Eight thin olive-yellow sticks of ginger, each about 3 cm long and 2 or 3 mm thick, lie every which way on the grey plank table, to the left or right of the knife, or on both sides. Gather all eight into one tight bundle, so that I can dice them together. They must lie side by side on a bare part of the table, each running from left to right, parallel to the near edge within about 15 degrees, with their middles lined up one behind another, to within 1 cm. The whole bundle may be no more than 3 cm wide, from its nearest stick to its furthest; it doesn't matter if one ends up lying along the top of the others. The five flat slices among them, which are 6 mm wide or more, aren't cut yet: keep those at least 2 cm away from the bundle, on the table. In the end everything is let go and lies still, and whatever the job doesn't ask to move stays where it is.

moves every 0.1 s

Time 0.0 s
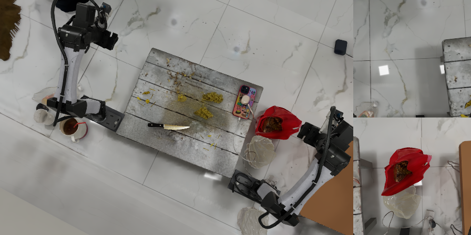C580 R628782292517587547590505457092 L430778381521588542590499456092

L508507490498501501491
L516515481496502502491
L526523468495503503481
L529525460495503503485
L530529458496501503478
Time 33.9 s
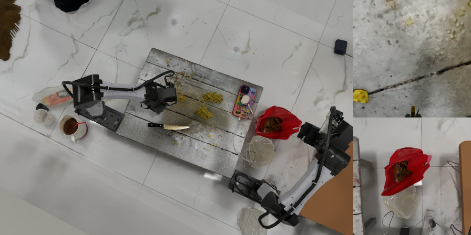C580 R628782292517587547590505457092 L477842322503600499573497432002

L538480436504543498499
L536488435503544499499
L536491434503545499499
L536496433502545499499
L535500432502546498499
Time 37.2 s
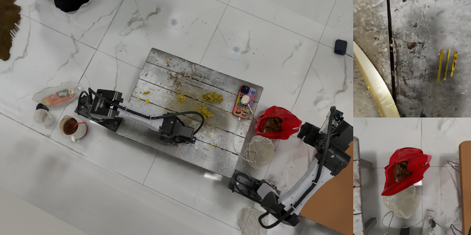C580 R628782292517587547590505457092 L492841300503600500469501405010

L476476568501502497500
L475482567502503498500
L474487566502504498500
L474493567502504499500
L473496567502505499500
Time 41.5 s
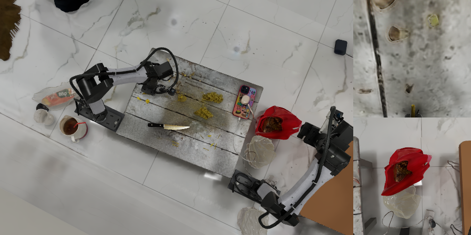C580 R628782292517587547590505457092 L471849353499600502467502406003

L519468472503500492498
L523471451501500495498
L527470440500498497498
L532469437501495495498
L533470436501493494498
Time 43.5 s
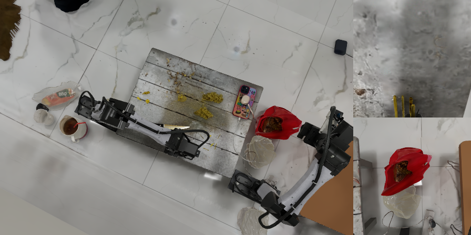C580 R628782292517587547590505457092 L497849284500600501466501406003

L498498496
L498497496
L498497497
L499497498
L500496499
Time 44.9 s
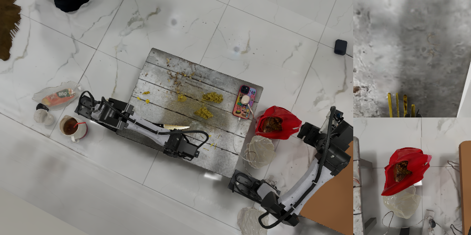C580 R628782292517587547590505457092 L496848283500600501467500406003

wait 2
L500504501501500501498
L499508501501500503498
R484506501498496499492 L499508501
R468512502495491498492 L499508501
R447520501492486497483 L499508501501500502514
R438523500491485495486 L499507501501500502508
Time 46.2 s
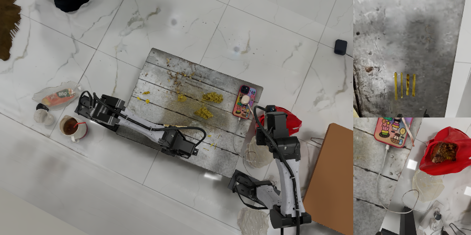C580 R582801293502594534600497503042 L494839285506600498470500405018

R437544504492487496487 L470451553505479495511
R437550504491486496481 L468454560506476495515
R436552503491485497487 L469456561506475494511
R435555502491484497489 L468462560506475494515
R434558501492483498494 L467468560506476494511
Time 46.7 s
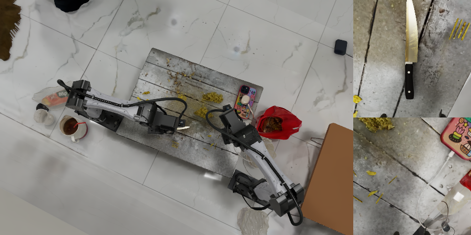C580 R552821295497597524595496531016 L479818306514599504499504400043

R433561499491481499500 L466475560506476494510
R433562497491480499500 L466479560506476494505
R446553495490479500500 L465484560506477494500
R458540495491478501500 L464488559505478494500
R474531499494481503500 L470493548505482496500
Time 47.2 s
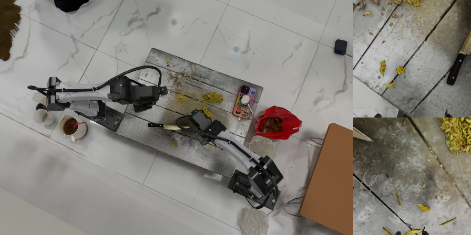C580 R530844294494599512584499554015 L465809327524596514533505406050

R482529501497483504500 L476497536504487499500
R491521499498488503500 L485503521503494502500
R499516494496492500500 L490506511502498504500
R501510494497495499500 L494506506502500504500
R500508495497497499500 L495505504502500504500
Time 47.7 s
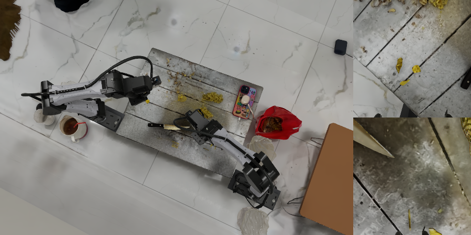C580 R526848295489599510578502563015 L461808333526595517541506409050

R501507496498498499500 L495505504502500504500
R501507496 L495505505501500504500
R501506496 L496504504501500503500
R501504498 L498503503
R500502499 L499502501
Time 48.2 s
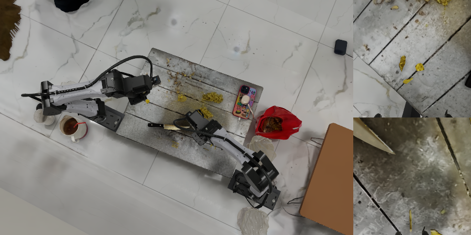C580 R527850294490599508577503564015 L460808334524595518541507409050

hold
hold
hold
hold
hold
R501509497497499497500
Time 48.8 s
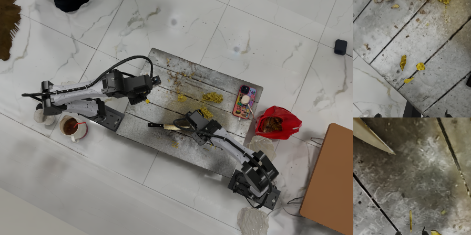C580 R527851294490599508577503564015 L460809334523596518541508409050

R503517495494498494500
R503518495494498494500
R500512498496498496500
R499504500
R499504500498499498500
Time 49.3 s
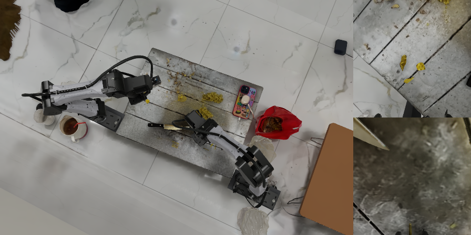C580 R528857292495600502576502565015 L460809334523596518541508409050

R499504499
R499504499
R499504499
R499504499
R499504499
R499504499
R499504499
R499504499
R499503499499500499492
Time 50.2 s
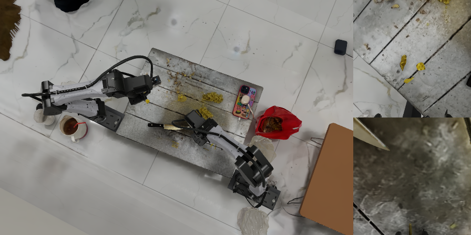C580 R528857292495600501576503565012 L460809334523596518541508409050

R499502499499500499492
R500502500499500498491
R501502500
R497486504503500502500
R494471508507500506500
R481465505507495506500
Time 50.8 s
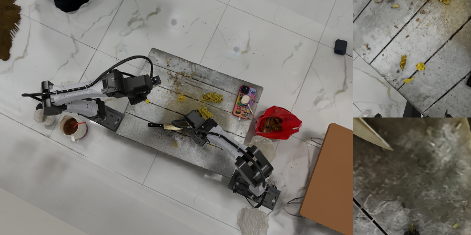C580 R527856292494600502576503565001 L460809334523596518541508409050

R469460502507491505499
R452460499506486504499
R443462498505483504499
R441474497504481502499
R443485494503481500499
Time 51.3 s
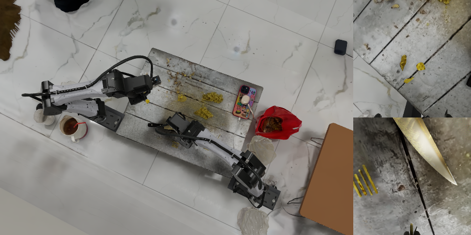C580 R508844289490599504560503580001 L460809334523596518541508409050

R454490495502480500499
R464491498503480500499
R480504502503484501499
R490517503503486501499
R497516503502491500499
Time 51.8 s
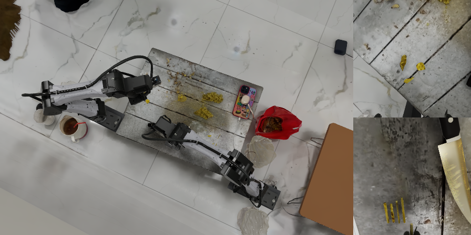C580 R497847287488599503542502591001 L460809334523596518541508409050

R503511499500495497499
R501503500500497498499
hold
hold
hold
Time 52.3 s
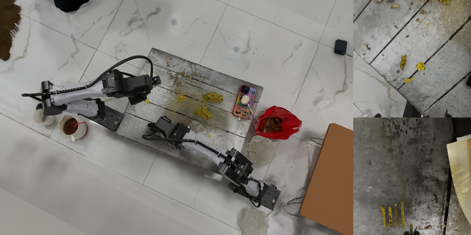C580 R497849286490599502539502592001 L460809334523596518541508409050

R500498501
R499498501
R499498502
R498498502
R498498502
R498498501
R499498500
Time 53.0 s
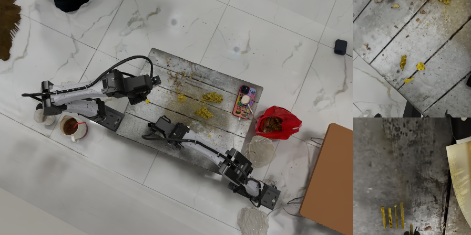C580 R497849286489599502538502592001 L460809334523596518541508409050

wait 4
R502506499500500499499
R505513497499500497499
R507517495498501496499
R508520495497501495499
R508517495497500496499
R507514496498500497499
R507510496498501497499
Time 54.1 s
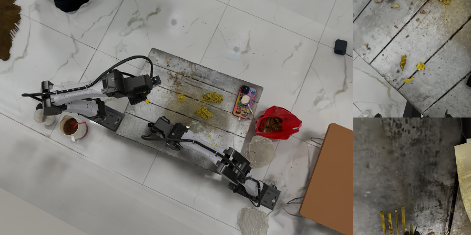C580 R497852286492600501538502592001 L460809334523596518541508409050

R507510496498501497499
R507510497
R506509496
R506508497
R504506498
R502503499
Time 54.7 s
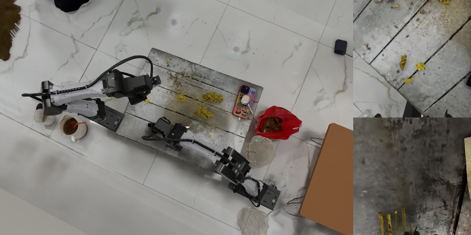C580 R499854285494600499538503592001 L460809334523596518541508409050

hold
hold
hold
R501504500
R502508499499500499499
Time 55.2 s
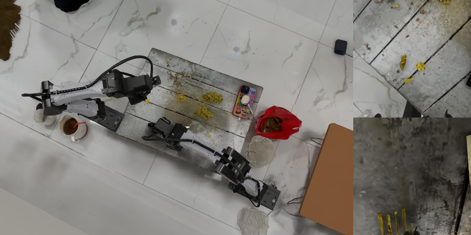C580 R499855285495600499539503592001 L460809334523596518541508409050

R502507499
R501504500
R499500501500500500514
R499499502500500500509
R495485504503500504500
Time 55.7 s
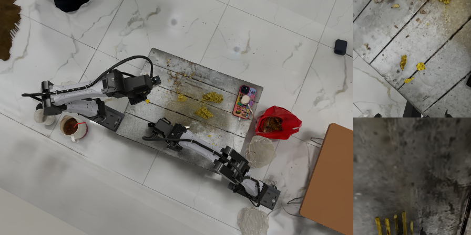C580 R500856284496600498539503592011 L460809334523596518541508409050

R492470505505500508500
R507466501505500507500
R521462498505500507500
R539462493504501506500
R550466492504501505500
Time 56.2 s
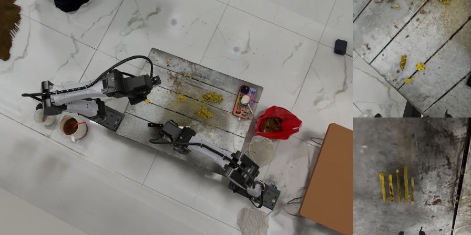C580 R509850281494600500540503592010 L460809334523596518541508409050

R558475491503501504505
R558482490503500504505
R546488493503499504500
R535491495503499504500
R517505499504498503500
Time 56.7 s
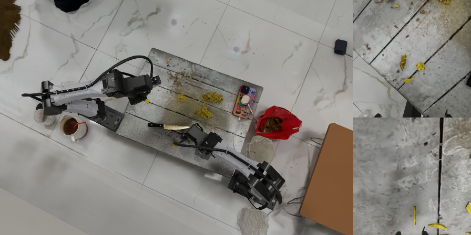C580 R530848276493600501543502590014 L460809334523596518541508409050

R507517501503498503500
R502513502502498502500
R503505501
R502500502
R501499503
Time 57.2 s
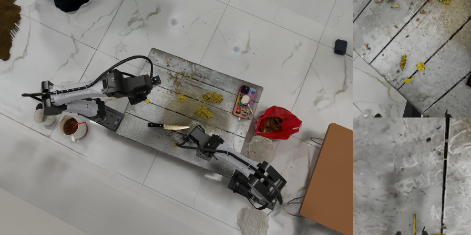C580 R531852276491600503542501591014 L460809334523596518541508409050

R501498503
R501498503
R501498502
R500498502
R500498501
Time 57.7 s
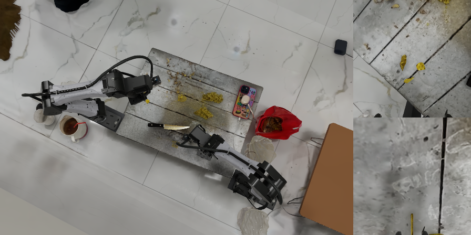C580 R531852277491600503541501591014 L460809334523596518541508409050

hold
hold
hold
hold
hold
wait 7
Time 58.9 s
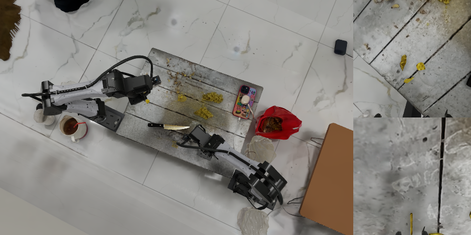C580 R531852277490599503541501591014 L460809334523596518541508409050

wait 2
R502506500499501498500
R504511500497501496500
R505515498496501495500
R506518497495500494500
R505519496495500494500
R505518496495500495500
R504514496496500496500
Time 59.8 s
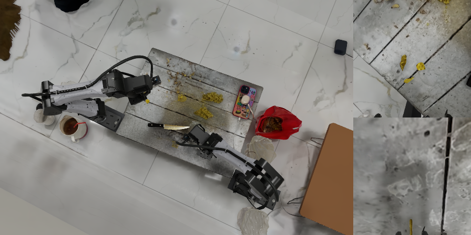C580 R532855276494600500542502591014 L460809334523596518541508409050

R503511497497500497500
R503509497497500497500
R503509497497500497500
R503509497498500497500
R503509497498500497500
R502507498498500497500
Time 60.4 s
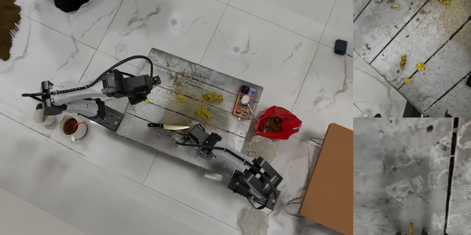C580 R533857276496600499542503591014 L460809334523596518541508409050

R501504499
R500503499
R500503499
R500502499499500499492
R500502499499500499492
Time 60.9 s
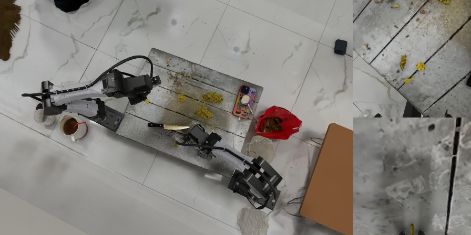C580 R533857276496600498542503591007 L460809334523596518541508409050

R500502499499500499491
R499502499
R496487503503500504500
R492473506507500508500
R479469510507499508500
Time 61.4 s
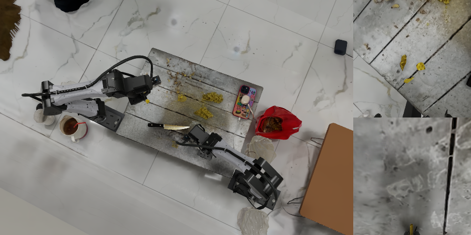C580 R532855277494600500542502591002 L460809334523596518541508409050

R467468513505499506499
R449473517503499503499
R438479518501499501499
R435489517500499500499
R436493518500500500499
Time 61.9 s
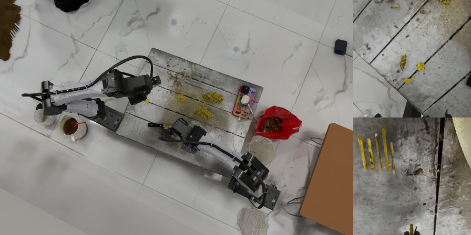C580 R512848284492600501539502592001 L460809334523596518541508409050

R447496514
R458497510500500500499
R476508505
R485520503
R493517500
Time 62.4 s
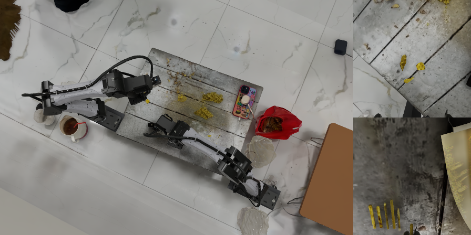C580 R500852288493600500539503592001 L460809334523596518541508409050

R498510496
R499504496
R497501497
R497501497
R497501497
R497501497
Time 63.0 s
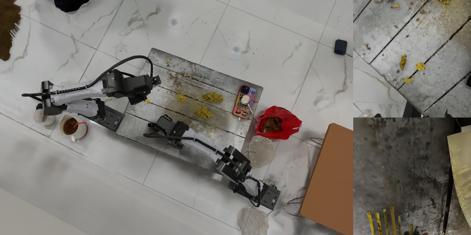C580 R500854287493600500539503592001 L460809334523596518541508409050

R498501498
hold
hold
hold
R501504500499500499499
R502508499498500498499
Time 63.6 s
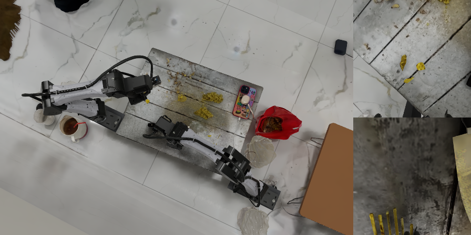C580 R500855287494600499539503592001 L460809334523596518541508409050

R501507499
R500503500
R499498501500500500514
R499496501500500500509
R496482503502500504500
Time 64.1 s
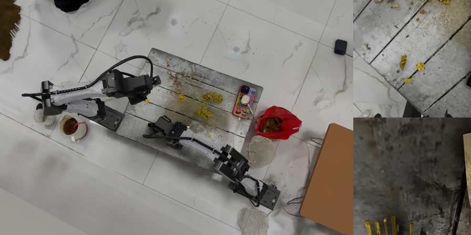C580 R500857286496600498539503592011 L460809334523596518541508409050

R492469505505500508500
R506465503505511508500
R522461500504522507500
R543462496502536506500
R556468496501547505500
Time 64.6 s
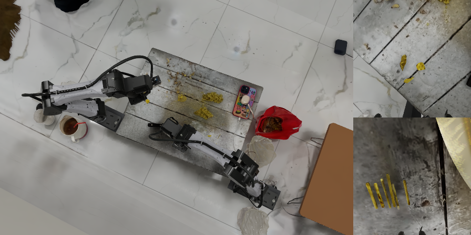C580 R508849285493600501557503582010 L460809334523596518541508409050

R563476496500555505500
R563481495501557506500
R563488494500558505500
R563493493500559505500
R551497495500559505500
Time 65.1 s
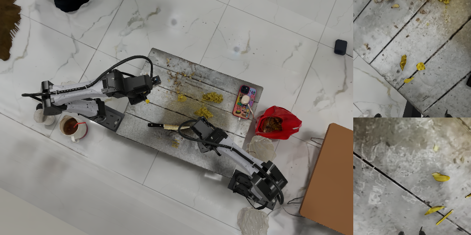C580 R535846284493600506597505524010 L460809334523596518541508409050

R539498495500558505500
R521509498500549505500
R510521500500540505500
R505517499500526503500
R506508497498516501500
